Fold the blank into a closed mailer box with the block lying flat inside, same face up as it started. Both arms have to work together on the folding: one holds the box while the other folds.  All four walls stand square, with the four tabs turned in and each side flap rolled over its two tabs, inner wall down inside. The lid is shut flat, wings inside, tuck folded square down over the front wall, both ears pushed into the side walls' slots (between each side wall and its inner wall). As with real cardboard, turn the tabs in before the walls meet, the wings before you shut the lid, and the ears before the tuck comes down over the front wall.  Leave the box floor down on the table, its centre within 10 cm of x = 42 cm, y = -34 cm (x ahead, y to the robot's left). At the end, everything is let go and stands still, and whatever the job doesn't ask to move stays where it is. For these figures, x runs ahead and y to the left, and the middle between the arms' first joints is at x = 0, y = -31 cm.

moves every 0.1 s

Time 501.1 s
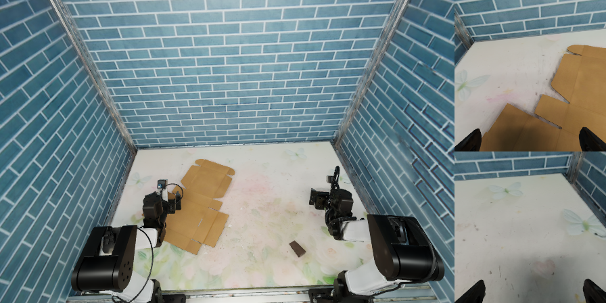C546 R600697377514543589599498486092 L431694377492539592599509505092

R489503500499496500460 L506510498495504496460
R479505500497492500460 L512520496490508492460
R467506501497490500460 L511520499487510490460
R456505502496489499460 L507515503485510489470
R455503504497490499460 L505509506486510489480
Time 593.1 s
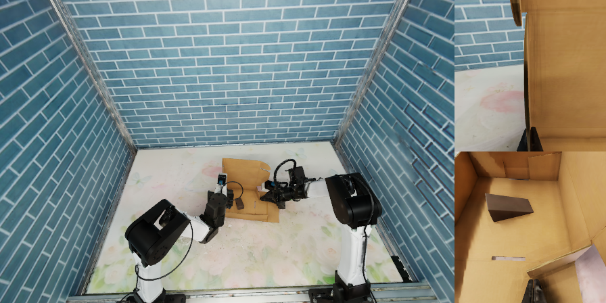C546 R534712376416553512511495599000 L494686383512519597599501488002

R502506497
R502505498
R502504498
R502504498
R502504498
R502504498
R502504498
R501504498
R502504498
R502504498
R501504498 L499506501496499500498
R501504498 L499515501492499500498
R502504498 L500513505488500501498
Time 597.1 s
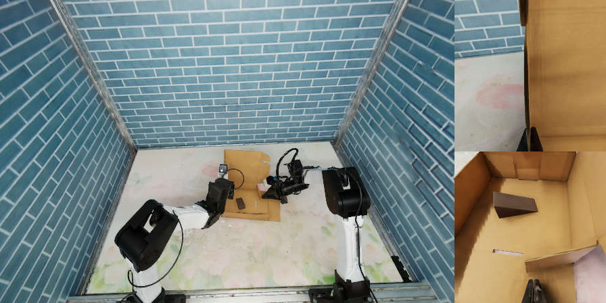C546 R536712378414551495495502600000 L495685388512537592599501487002

R504502514507501497500 L507497499501515499498
R504502513507501497500 L505499498501518498498
R503502513507501497500 L501501497501517497498
R503502513506501497500 L497502497501515497498
R503501512506501497500 L497502497501510498498
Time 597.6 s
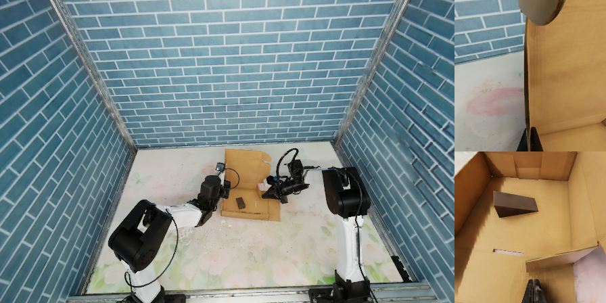C546 R536712379414551495495502600000 L494685389527538589596500471002

R503500512506501497500 L496502498502506498498
R503499512506501497500 L497502498502503499498
R503498512506501497500 L497501498502502499498
R503491521506508498500 L498501498
R503486529506515500500 L498501498
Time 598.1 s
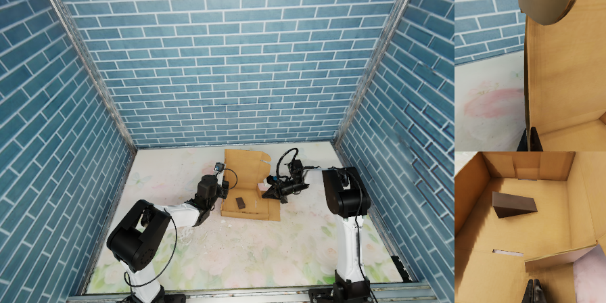C546 R536712379414551496498503600000 L494685389532537587594500466002

R503485530506515500500 L498502497
R505479526508520500500 L498502497
R507475523509522500500 L498502498
R507474520510519500500 L500501498
R504474518509513501500
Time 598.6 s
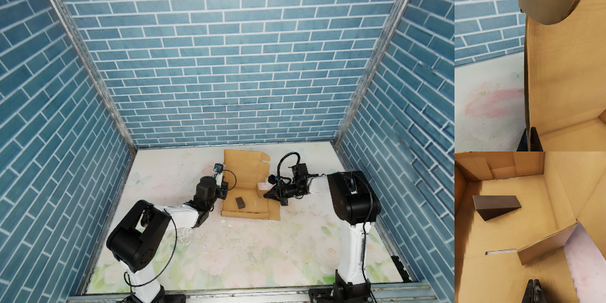C546 R538712380416552513518506598000 L493685388532535588594500466002

R501476515509507502500
R499476510510504502500
R499477507510502501500
R499477505509501501500
R498478502508501502500
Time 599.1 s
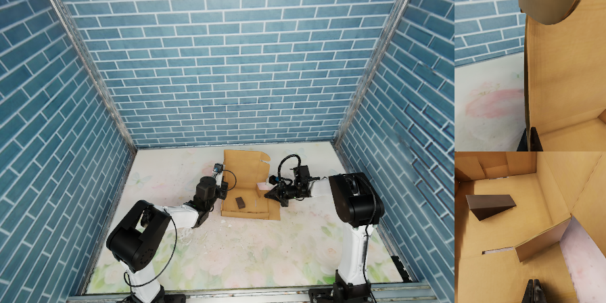C546 R539712380417553518524503597000 L493685388532535588594500466002

R497479502507500502500
R497479503507500502500
R496479505506499503500
R496478505506499503500
R496479505506499503500
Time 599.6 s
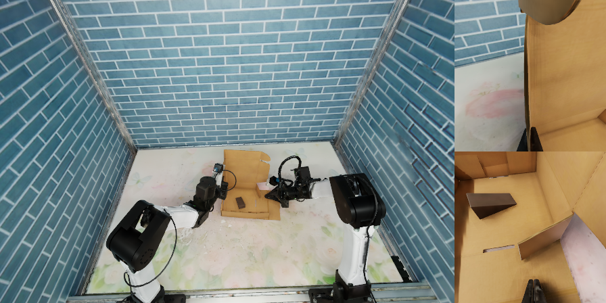C546 R540712379418553520525502597000 L493685388532535588594500466002

R496479505506499503500
R495479505506499503500
R495479505506498503500
R495482505505498503500 L500503500
R495487504504498503500 L500504500
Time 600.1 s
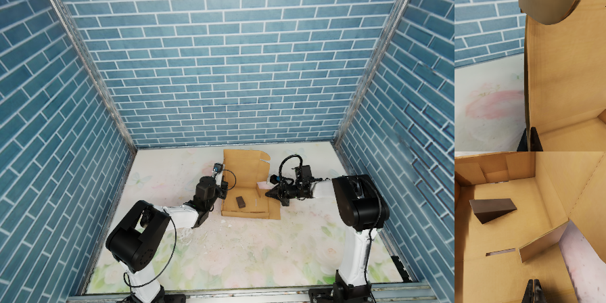C546 R540709380418553522525500597000 L493684388532535588594499466002

R495492503503498503500 L500504500
R496493503503498502500 L500504500
R497494503502498502500 L500504500
R498495503 L500504500
R499496503 L500504500
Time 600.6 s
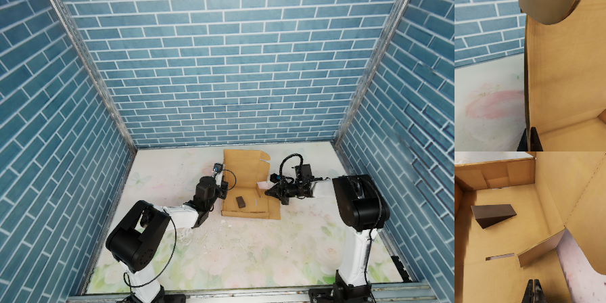C546 R539707381416550522524498597000 L493684388532535588594499466002

L500504500
L500504500
R500502499 L500504500
R500502499 L500503500
R500502499 L500503500
R500502499 L500503500
R501502499 L500503500
R501502499 L500503500
R500502499 L500503500
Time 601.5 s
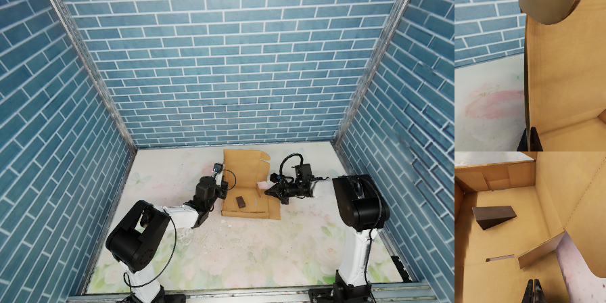C546 R539707381416550521524498597000 L493684388532535588594499466002

L500503500
L500503500
R496501503 L500503500
R491501506500499500500 L500503500
R487501508 L500503500
R485503506 L500504500
R486508502497500499500 L500503500
R491511501496501499500 L500503500
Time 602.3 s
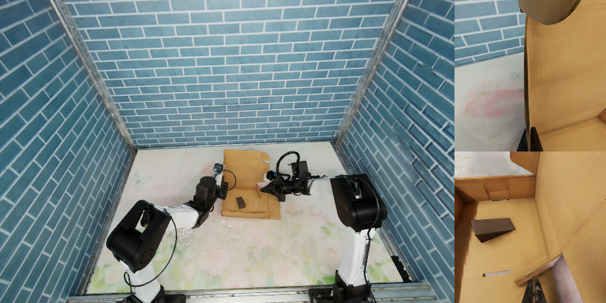C546 R535704382415549520521496598000 L493685388532535588594499466002

R492510502497502499500
R493510502498502499500
R493510501498502498500
R493511501498502498500
R494511501498502498500
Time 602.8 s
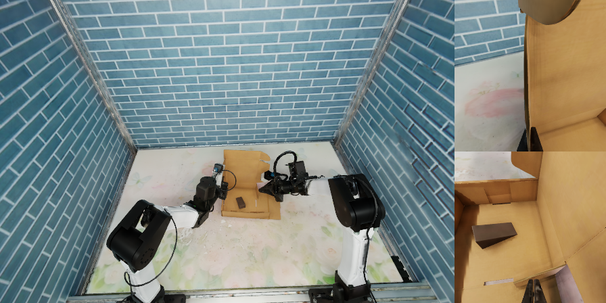C546 R532704382415549520521497598000 L493685388532536588594499466002

R495511501
R496511501
R498511501
R499511501
R499511501
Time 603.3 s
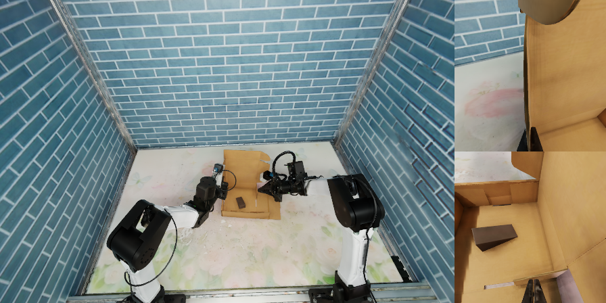C546 R531704382415549520521497598000 L493685388532535588594499466002

R499511501
R499510500
R500507500
R500504499
R500502499
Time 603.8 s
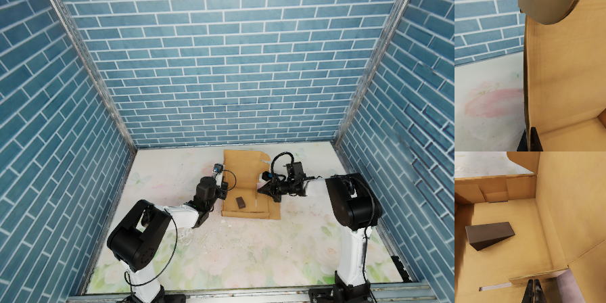C546 R531706383416550521523497597000 L493685388532535588594499466002

R500502498
R500502498
R500502498
R500502498
R500502498
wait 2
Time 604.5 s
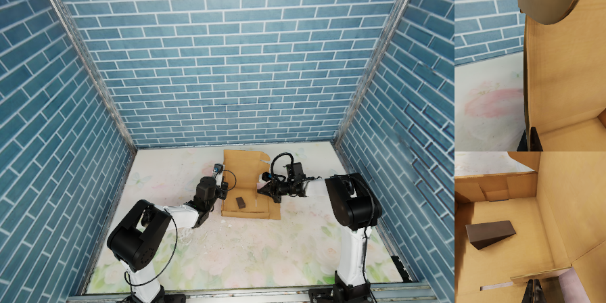C546 R531707382416551521523498597000 L493685388532535588594499466002

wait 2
R507495492500502500500
R515491484499503500500 L500501500
R525485478495510498500
R531471482495515498500 L500501500
R533470481495519497500
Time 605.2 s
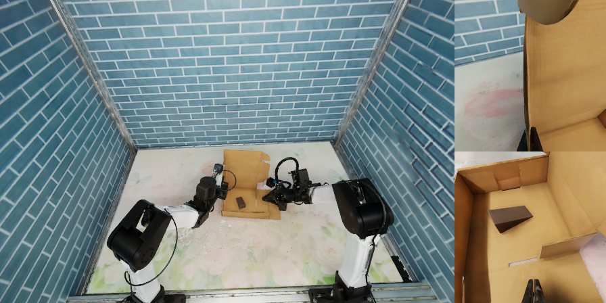C546 R537707373419554523530505595000 L493685388532535588594499466002

R530479475493519497500
R523491475492516497500
R519495472491517496500
R517495471491519496500
R514493476494516496500
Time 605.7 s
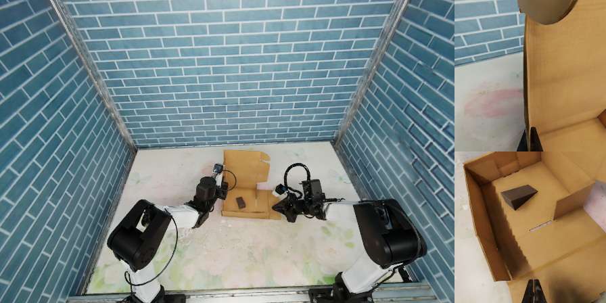C546 R545705359428561531549514586000 L493685388532535588594499466002

R509494479495516497500
R504497482495514497500
R503499480494514497500
R503496486496513498500
R504494495499510499500
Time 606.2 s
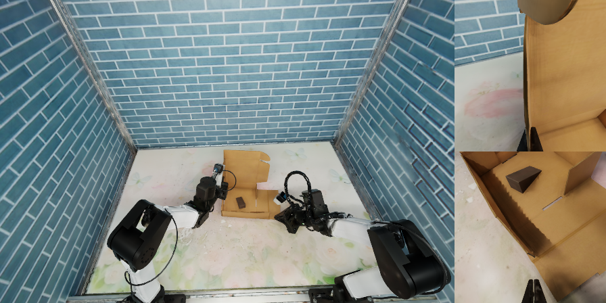C546 R545706350435567536561518577000 L493685388532535588594499466002

R503495496500507499500
R500495496501505499500
R498493495502503500500
R497491496503502500500
R498490498504502500500
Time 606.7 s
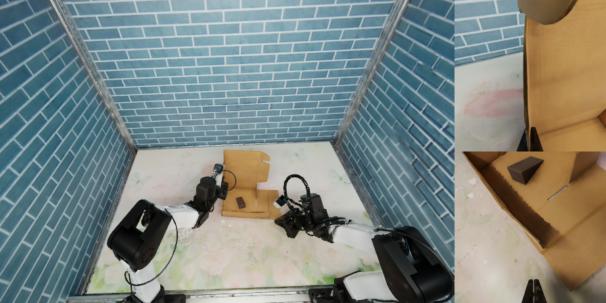C546 R545707346437569536564520574000 L493685388532535588594499466002

R498491497504502500500
R498491497504502501500
R499491500504502501500
R500490504504502501500
R500489507505501501500
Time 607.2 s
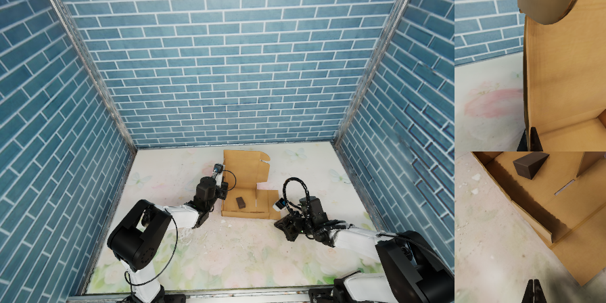C546 R544708343438570535564520574000 L493685388532535588594499466002

R500489507505501501500
R500489507505501501500
R500489507505501501500
R500490506505501501500
R500492505504501501500
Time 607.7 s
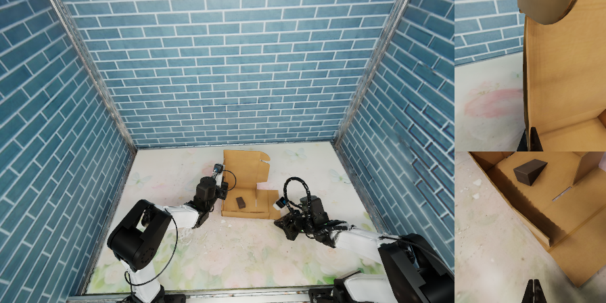C546 R544706345437568538565518574000 L493685388532535588594499466002

R500496503
hold
hold
hold
hold
R492499507
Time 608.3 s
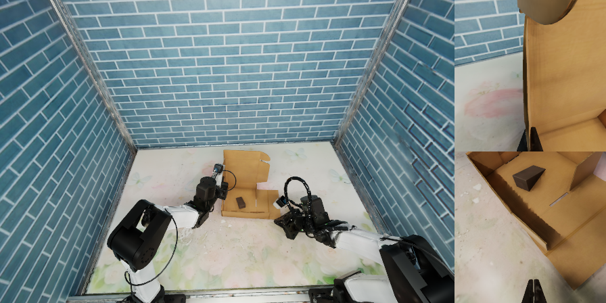C546 R544705345437567540565517574000 L493685388532535588594499466002

R483497515499499499500
R476497517
R472496517
R482497519
R491498524
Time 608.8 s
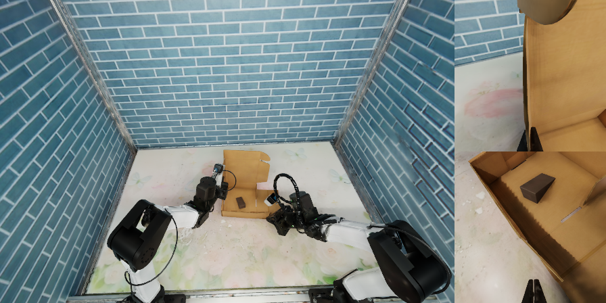C546 R536705349437568537563518575000 L493685388532535588594499466002

R494497530
R493496530
R494497521
R492498517
R491498515
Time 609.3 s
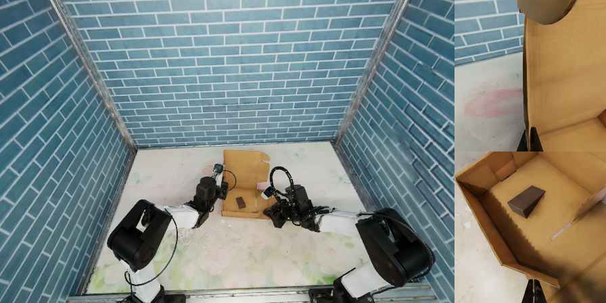C546 R534705356438568538564518574000 L493685388532535588594499466002

R490498516
R490497515
R489497512
R488498510
R488499509
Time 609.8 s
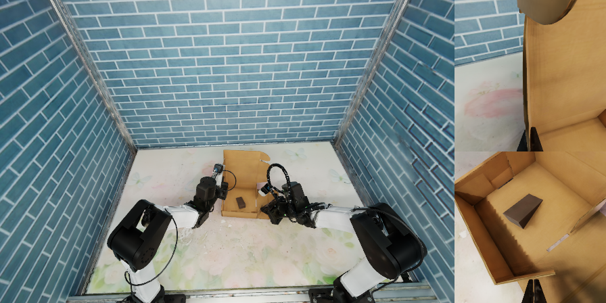C546 R532705359438568538565517574000 L493685388532535588594499466002

R488499508
R490499507
R491498506
R493498506
R494498506
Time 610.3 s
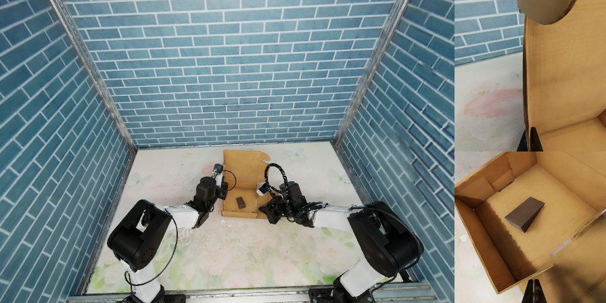C546 R530705360438568539565517574000 L493685388532535588594499466002

R494499506
R494499505
R495499504
R497499502
R499499502
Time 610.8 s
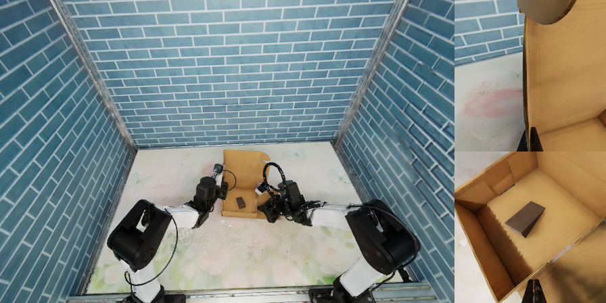C546 R529704361438568539565517574000 L493685388532535588594499466002

hold
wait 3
R504500497
R508499495
R513495496497505504500
R516491496493510508500
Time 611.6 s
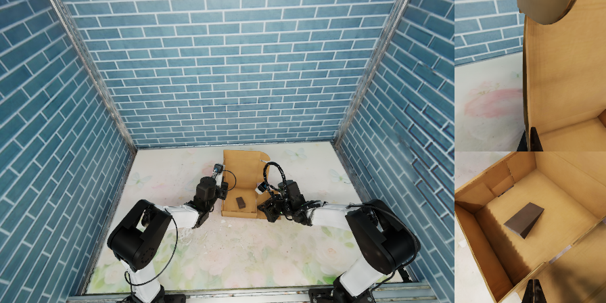C546 R530704361438568539566518573000 L493685388532535588594499466002

R520489495490514512500
R521488494488516515500
R521491493487517516500
R520493493486517517500
R519493494487517517540
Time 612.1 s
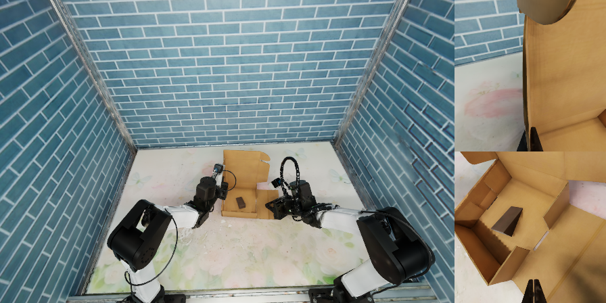C546 R538701362437564545576538553007 L493685388532535588594499466002

R519493495487518517540
R519492496487518517525 L500500500500500499498
R519492497488518518500 L500499500499500497498
R519492499488518518500 L499499500499500496498
R519493498488517517500 L497499500499500496498
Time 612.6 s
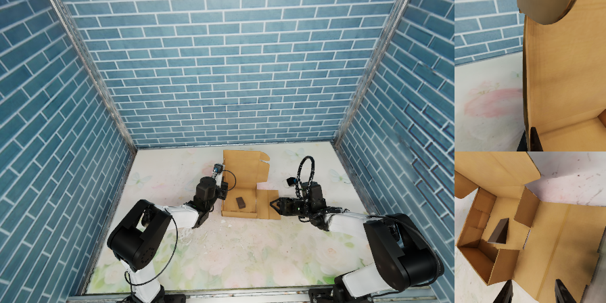C546 R545700363437559551577559526039 L493686388532535588594499466002

R519493500488517517500 L497499500500500495498
R520493500488517517500 L497498500500500495498
R520495500487518517500 L496498500500499494498
R519496500487518517500 L496498500499499494498
R515499501491512513500 L495498500499499494498
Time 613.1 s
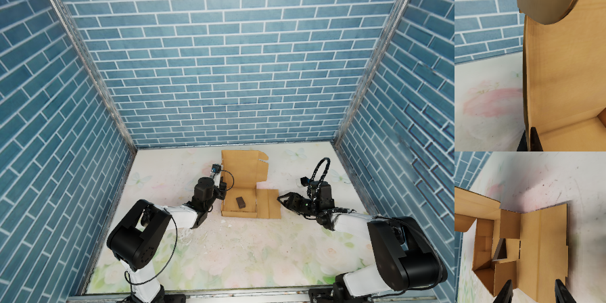C546 R552698366440557556569573500039 L492686388534535588594496465002

R511501502495506508500 L495499500500499495498
R505508500498502505500 L496499500500499496498
R501516498498500503500 L497499500500499497498
R499520497 L498499500
R499522495 L498499500
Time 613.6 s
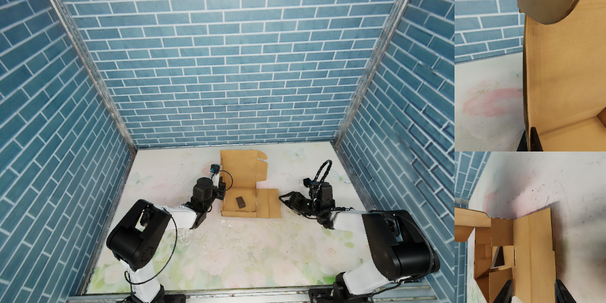C546 R555702368440555557564577493039 L491686388534534588594494465002

R497521493 L498499500
R495519493 L498498500
R493512495
R488508497
R485504497
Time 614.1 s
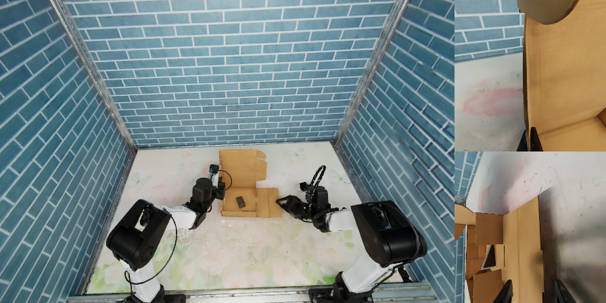C546 R552707368438555557563578493039 L491686388534533588594493466002

R485504497
R491504497
R494504496 L500499500
R496504495 L500500500500500502498
R497504494
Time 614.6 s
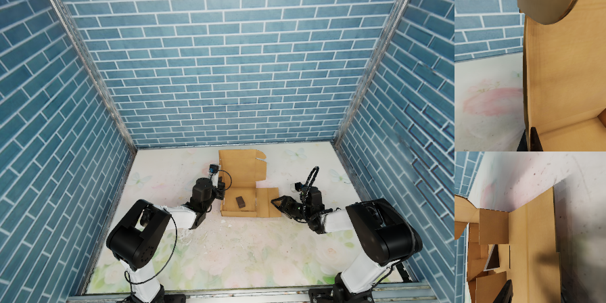C546 R547707367438554557563578494039 L491686389534533588594492466002

R499503494500501499491 L502500500500500503498
R502501494500501499491 L503500500500501504498
R502500494500501499488 L504500499500501505498
R502498494499501499493 L505501499500501506498
R502497495 L506501499500501507498
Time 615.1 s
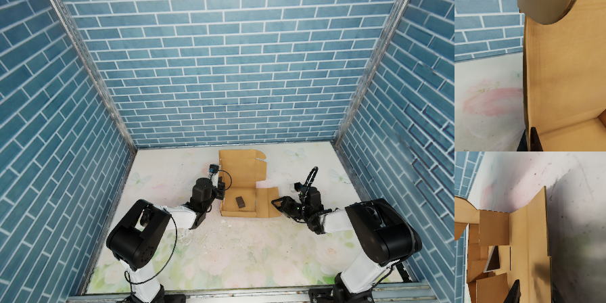C546 R546707368439554558563578493024 L491686388534533588594493466002

R502496496 L505501500500500507498
R503498495 L506500500500500507498
R503501495 L506500500500500506498
R503500496 L505500500500500506498
R503500496 L504500500500500505498
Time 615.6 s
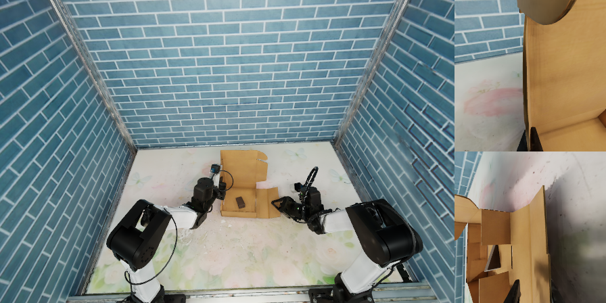C546 R546707367439555557563577492024 L492686388533534588594495466002

R503500496 L504500501500500505498
R503500496 L504500501500500504498
R503500496 L504500501500500504498
R503500496 L503500501500500504498
R502499497
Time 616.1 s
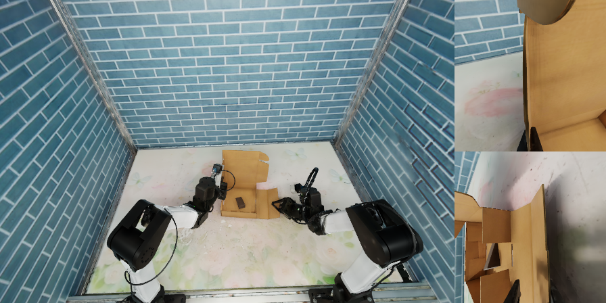C546 R547708366439556557563577492024 L493686388532535588594498466002

R501498499
R501498500
hold
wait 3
R500500501
R499500503501501500500
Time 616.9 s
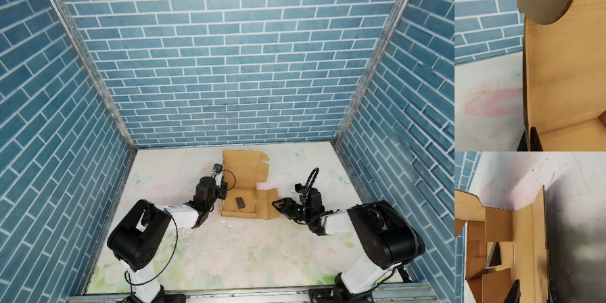C546 R547707366439555557563577493024 L493686389532536588594499466002

R498500502501501500475
R497500502500501501476
R498501501500501501492
R498500501
R502507496499501493500
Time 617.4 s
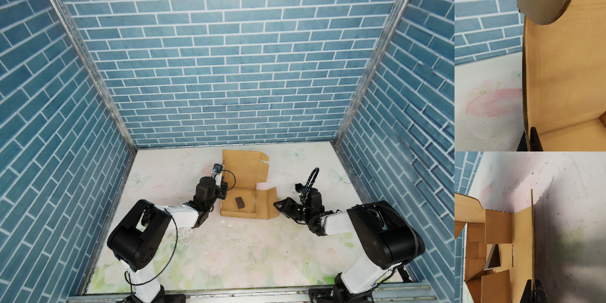C546 R547707366440555558564577493002 L493686389532536588594499467002

R507514492498501486500
R504506492497500479498
R503499494495500475498
R499493497494500471498
R499489499494500470498
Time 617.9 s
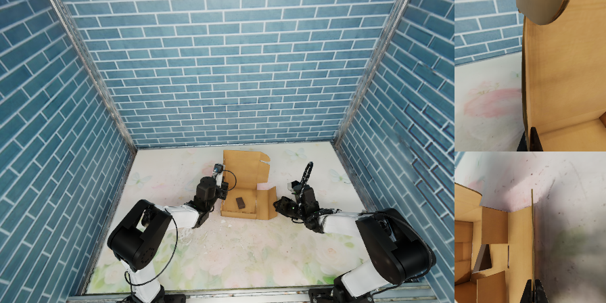C546 R546705366453566559577563492002 L493685388532535588594499466002

R497489499494500470498
R497487499495500470498
R496487499495500471498
R495488499495500471498
R494492498495500470498
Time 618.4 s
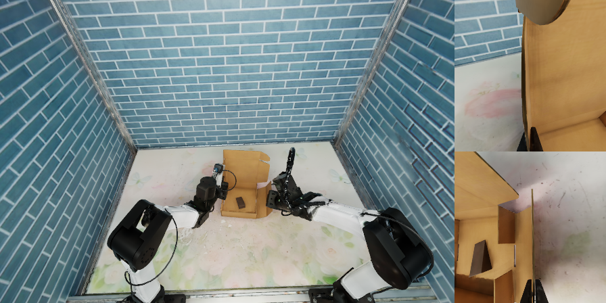C546 R541697367478580556594532491002 L493685388532535588594499466002

R495496498494501468498 L500502499
R495497497494501468498
R494497497495501468498
R491498498495501473498
R489499500496502477498
